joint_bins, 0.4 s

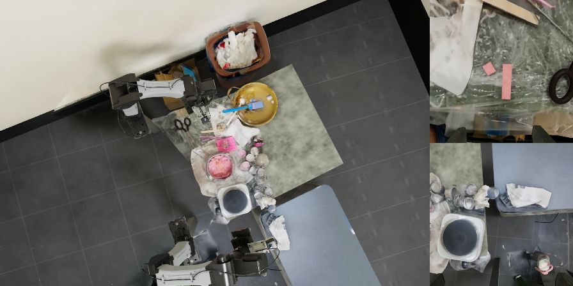R joints -12 77 98 -83 -5 -10, 277 -352 313, 48 0 -88, -1 -100 0, 92. L joints -10 95 60 -51 13 74, 284 220 59, 3 -23 -97, -100 -9 -1, 56. Camera 253 -49 1489, 3 7 -100, 92 -38 0

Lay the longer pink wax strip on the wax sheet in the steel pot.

128 128 128 128 128 128 255 128 129 128 128 129 129 154
